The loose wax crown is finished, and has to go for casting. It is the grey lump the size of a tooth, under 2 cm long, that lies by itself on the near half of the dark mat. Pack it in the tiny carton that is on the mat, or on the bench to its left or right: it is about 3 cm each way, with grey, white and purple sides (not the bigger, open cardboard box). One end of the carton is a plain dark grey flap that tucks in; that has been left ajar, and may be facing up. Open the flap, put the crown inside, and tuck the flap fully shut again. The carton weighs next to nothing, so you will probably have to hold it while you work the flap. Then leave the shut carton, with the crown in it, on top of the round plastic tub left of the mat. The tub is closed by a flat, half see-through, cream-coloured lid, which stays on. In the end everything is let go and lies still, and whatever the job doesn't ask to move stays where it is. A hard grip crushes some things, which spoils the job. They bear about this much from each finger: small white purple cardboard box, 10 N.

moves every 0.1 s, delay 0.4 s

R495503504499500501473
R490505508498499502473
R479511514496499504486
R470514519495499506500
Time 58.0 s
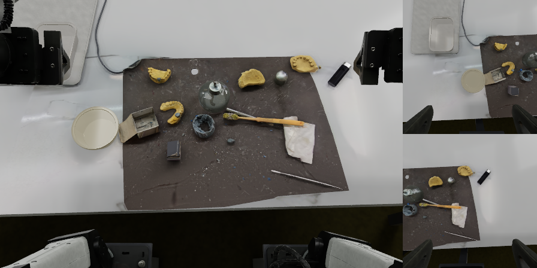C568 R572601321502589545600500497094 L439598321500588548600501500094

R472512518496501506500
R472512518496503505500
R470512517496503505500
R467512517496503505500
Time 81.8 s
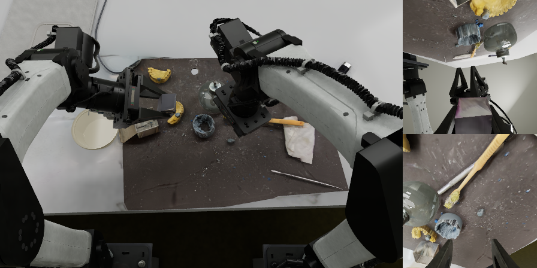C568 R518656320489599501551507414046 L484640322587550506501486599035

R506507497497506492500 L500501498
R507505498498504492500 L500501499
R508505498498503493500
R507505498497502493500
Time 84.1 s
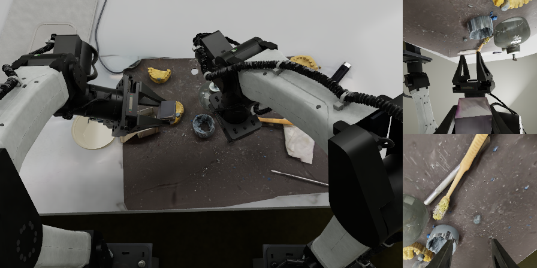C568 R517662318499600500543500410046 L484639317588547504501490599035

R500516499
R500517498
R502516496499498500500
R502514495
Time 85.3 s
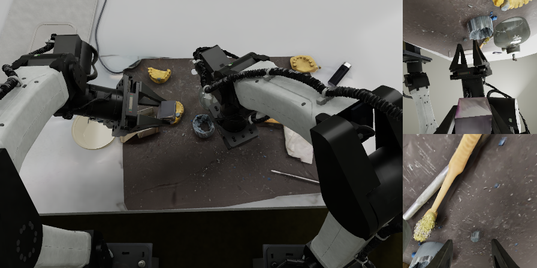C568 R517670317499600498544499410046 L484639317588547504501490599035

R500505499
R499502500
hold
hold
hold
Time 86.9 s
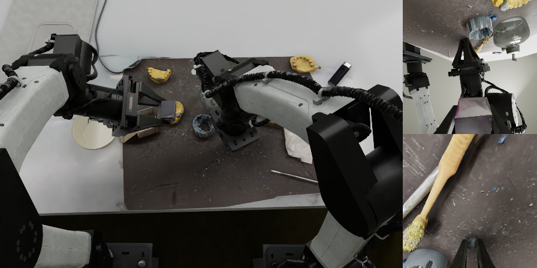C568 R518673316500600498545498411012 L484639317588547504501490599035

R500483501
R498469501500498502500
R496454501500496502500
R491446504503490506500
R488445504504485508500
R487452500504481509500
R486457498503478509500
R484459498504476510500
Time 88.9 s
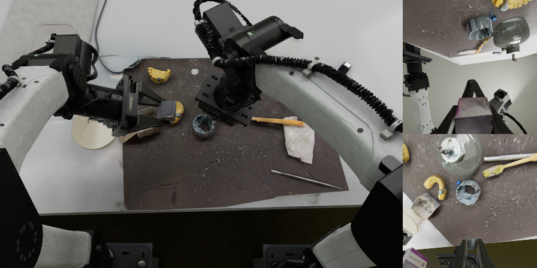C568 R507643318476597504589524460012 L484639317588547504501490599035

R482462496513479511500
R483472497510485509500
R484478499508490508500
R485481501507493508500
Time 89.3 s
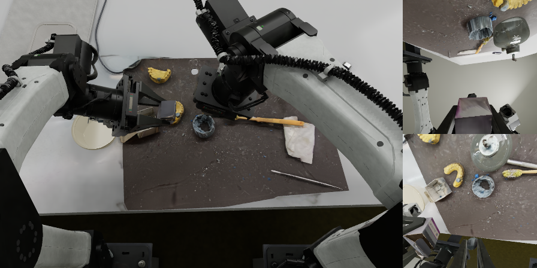C568 R504635318468595506593532484012 L484639317588547504501490599035

R485483503507495508500
R486483504507497507500
R486486504506498507500
R487489504505498506500
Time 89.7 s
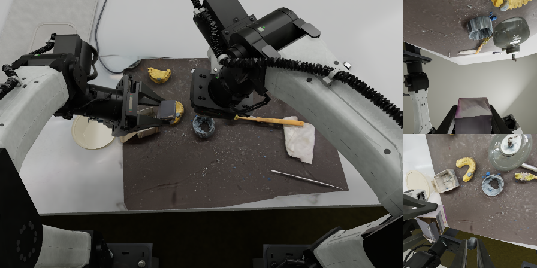C568 R502633316465593505593536499012 L484639317588547504501490599035

R489490504505499506500
R490490504504499506500
R491490503504499505500
R492489503504499505500
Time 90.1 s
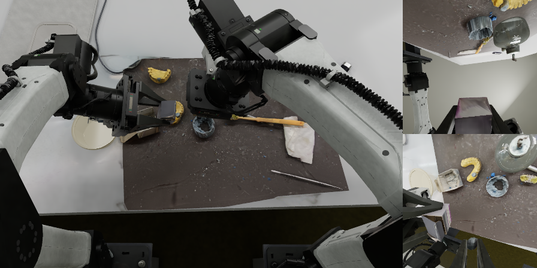C568 R500633316463593506593537502012 L484639317588547504501490599035

R492489503504499505500
R492489503503500505500
R493490503503500505500
R495490501502500504500
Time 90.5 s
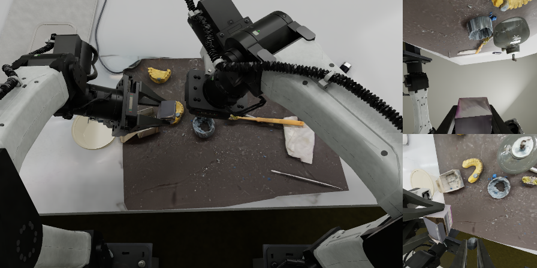C568 R499633316463593506593537503012 L484639317588547504501490599035

R496491501502500503500
R498493500
R499494501
R500496501
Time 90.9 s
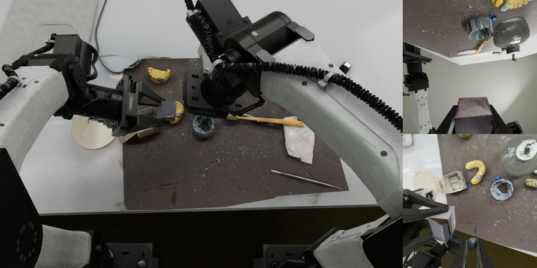C568 R498633317461592508592539504012 L484639317588547504501490599035

R500498501
R500498501
R500498501
R500498501
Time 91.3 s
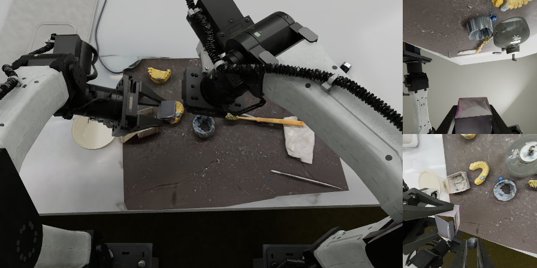C568 R497631317459591509591541505012 L484639317588547504501490599035

R500498501
R500498501
R500498501
R500498501
R500498501
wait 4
R498505500499501502500
R495508500498501503500
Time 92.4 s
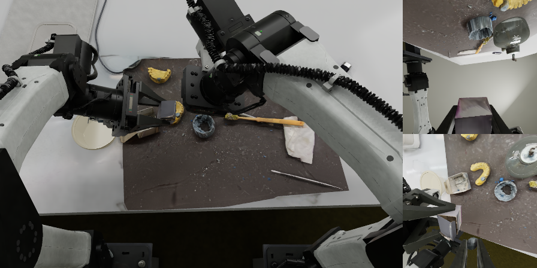C568 R497631317458590509591541505012 L484639317588547504501490599035

R493510501498501504500
R493514500497500503500
R495516498496500502500
R495519497496500501500
R494521497496500500500
R494521497496500499500
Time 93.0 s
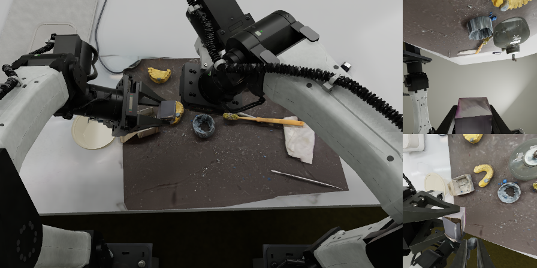C568 R495630318456589510590544504012 L484639317588547504501490599035

R495519497496499499500
R497519497496499498500
R499520497496500498500
R499520497495500498500
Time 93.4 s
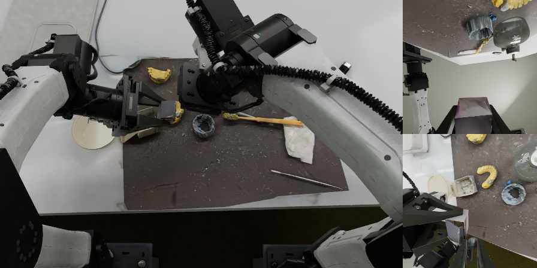C568 R494630318453588511588547504012 L484639317588547504501490599035

R499520496495499498500
R500520496495499497500
R500518497496499498500
R499514498497499498500
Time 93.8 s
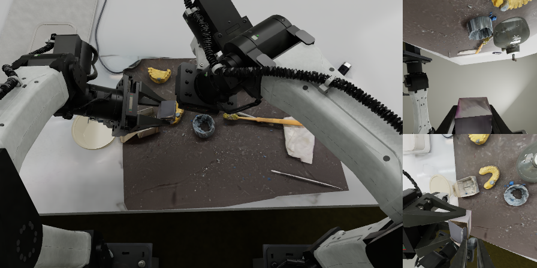C568 R493630318453587511588547504012 L484639317588547504501490599035

R499508499
R499502500
hold
R497498500
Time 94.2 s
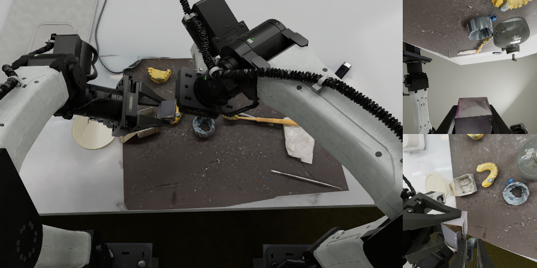C568 R493634317454588508589546502012 L484639317588547504501490599035

R495497500
R495497500
R495495502
R495491503
R496491504
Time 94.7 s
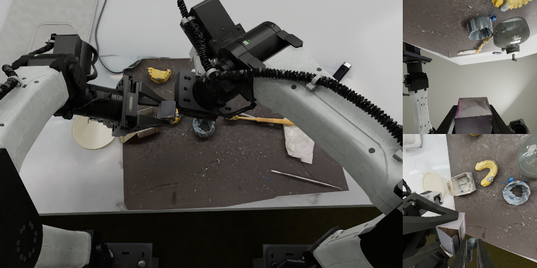C568 R492635317454589507589546503012 L484639317588547504501490599035

R497490504
R498489505
R498489505
R498489505
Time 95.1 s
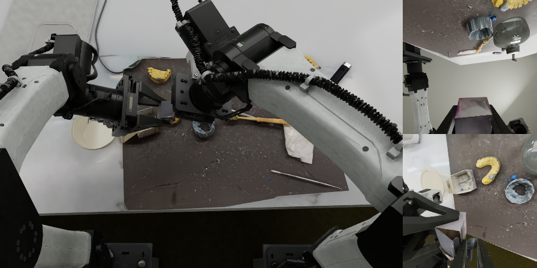C568 R491636316455589505589545503012 L484639317588547504501490599035

R498489505
R498490504
R499493503
R499496503
R499497503
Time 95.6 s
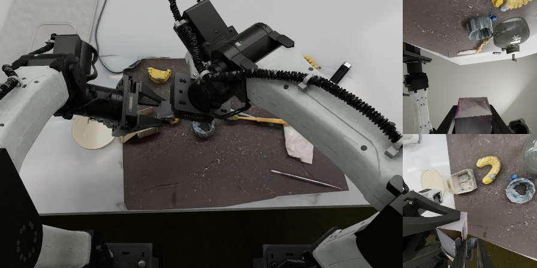C568 R491636316455589505589545502012 L484639317588547504501490599035

R499498502
hold
hold
R502502500
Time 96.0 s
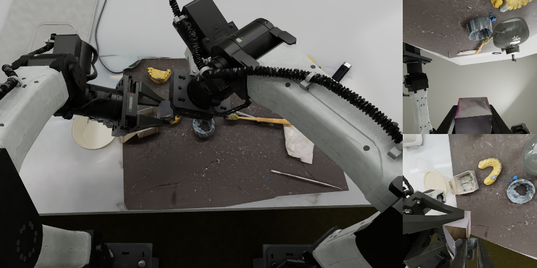C568 R491634317455589506589545502012 L484639318588548504501490599035

R502502500
R502502499
R502502499
R502502499
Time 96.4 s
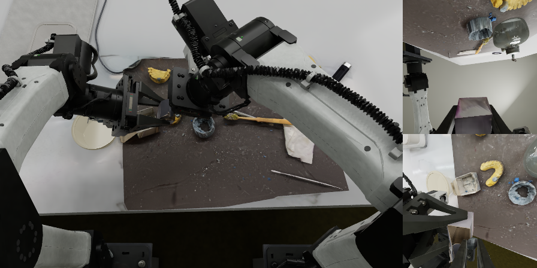C568 R490633317454588507589546503012 L484639318588548504501490599035

R502502499
R501502499
R501502499
R501502499
R501502499
R501502499
R501502499
R500500498
R499499498
R499498498
R498497498
R498495498
R498493498
R498492498
R498490498
R497488498
R497487499
R496488499
R497490499
R496491498
R496492498
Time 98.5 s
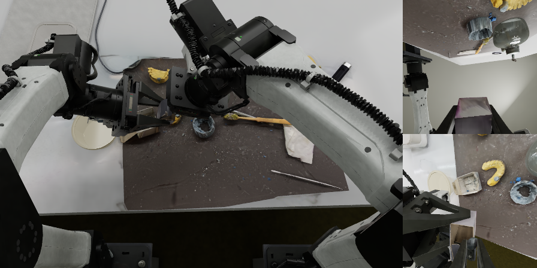C568 R489632317453588507588547503012 L484639318588548504501490599035

R498490498
R500489498
R503488498
R505488498
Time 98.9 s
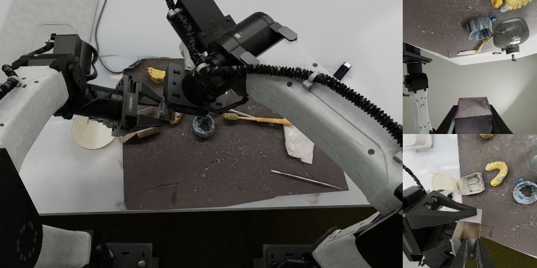C568 R488630317453588508588547504012 L484639318588548504501490599035

R508492498
R510494499
R509495498
R510497499
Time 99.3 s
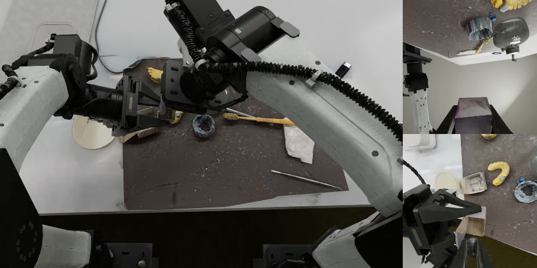C568 R488627317452588508588547504012 L484639318588548504501490599035

R511499500
R510500499
R509500498
R507499497
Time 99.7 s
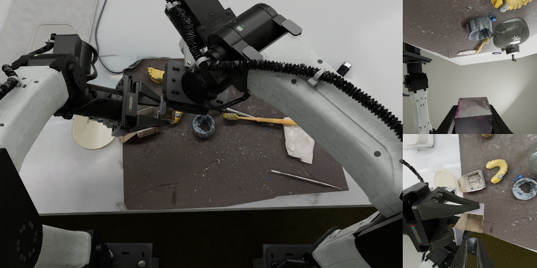C568 R489627316453588507589546503012 L484639318588548504501490599035

R506497497
R506497497
R506497497
R505497497
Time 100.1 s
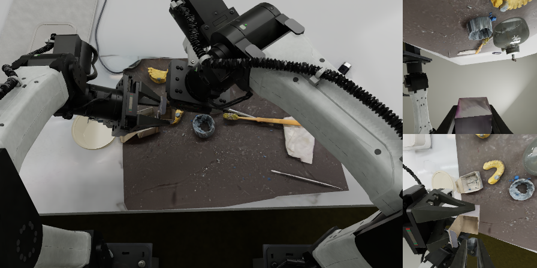C568 R490628317454589507589546502012 L484639318588547504501490599035

R504497496
R503498496
R502499497
hold
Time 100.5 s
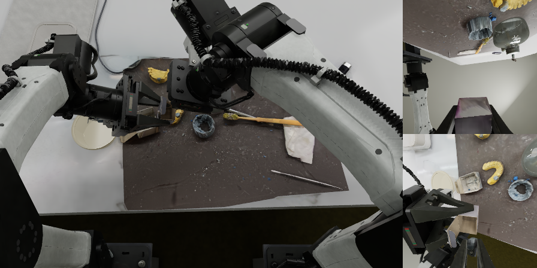C568 R491627317454589507589546503012 L484639318588547504501490599035

hold
hold
hold
hold
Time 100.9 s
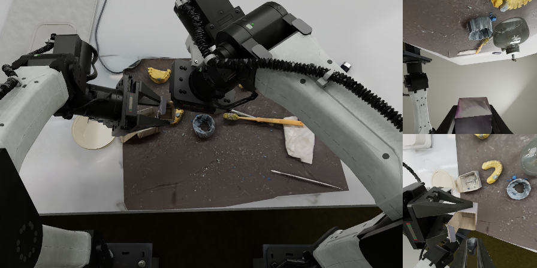C568 R492627316454589507589546503012 L484639318588547504501490599035

R495504501
R492508502499501500500
R491511502
R490513504
R489512506
R488509507
R486506507
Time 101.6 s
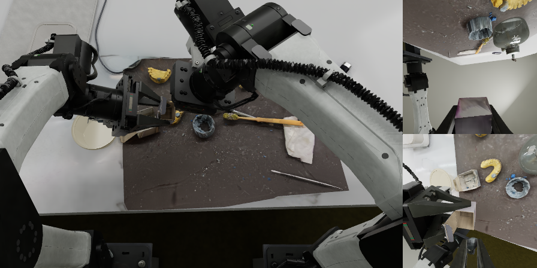C568 R492627316455589506589545503012 L484639318588547504501490599035

R485506506
R484507506
R482508507
R484509508
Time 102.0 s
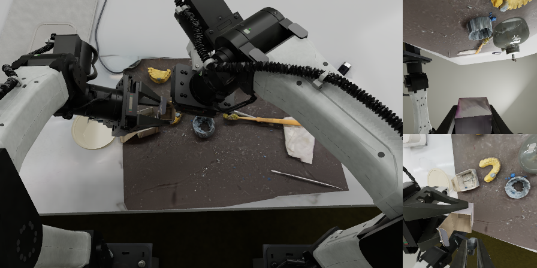C568 R492629316455589506589545503012 L484639318588547504501490599035

R485510509
R486510509
R486512509
R488512508
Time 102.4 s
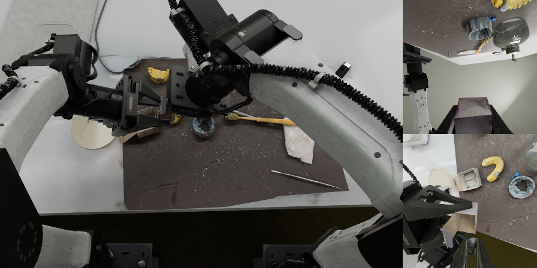C568 R490630315455589505589545503012 L484639318588547504501490599035

R490512508
R491511507
R491510507
R491510507
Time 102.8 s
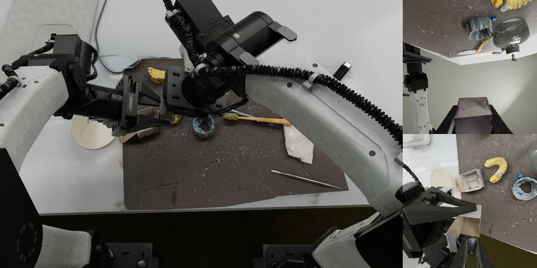C568 R488630315454588506589546503012 L484639318588547504501490599035

R491510507
R493509506
R495504504
R498500503
hold
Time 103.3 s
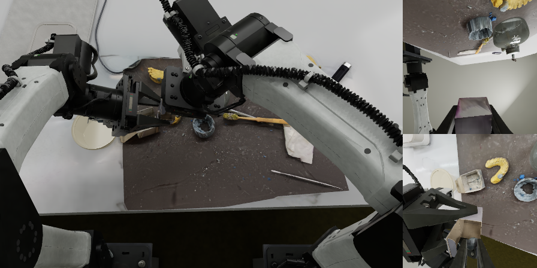C568 R487631316454589506589546503012 L484639318588547504501490599035

hold
hold
R500500500500500500506
R500500499500500500507
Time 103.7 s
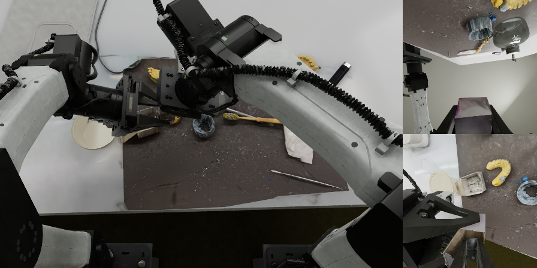C568 R486633317454589507589546502012 L484639318588547504501490599035

R500500499500500500505
hold
hold
hold
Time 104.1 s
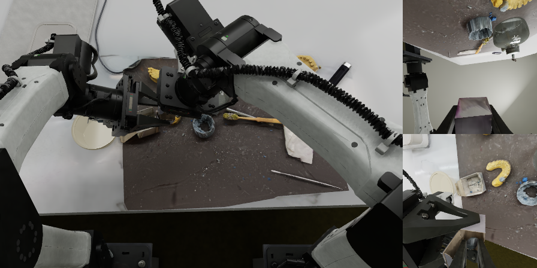C568 R486633317454589507589546502018 L484639318588547504501490599035

R501498499
R502496499
R505490498
R508483497
R510478497
R512473497
R509474497
R508479498
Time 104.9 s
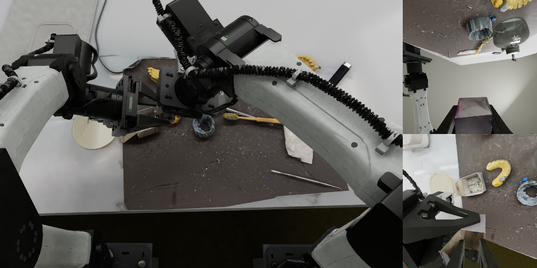C568 R486633317454589507589546502018 L484639318588547504501490599035

R508482498
R507482499
R506482500
R506481500503499501500
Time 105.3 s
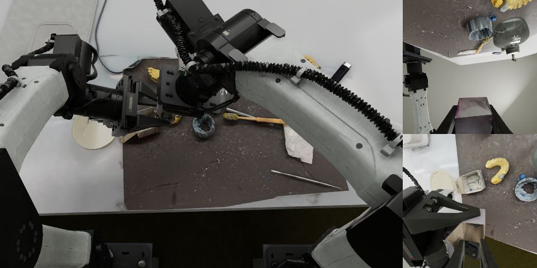C568 R487631316455589506589545501018 L484639318588547504501490599035

R505483500503499501500
R504488499
R503494498
hold
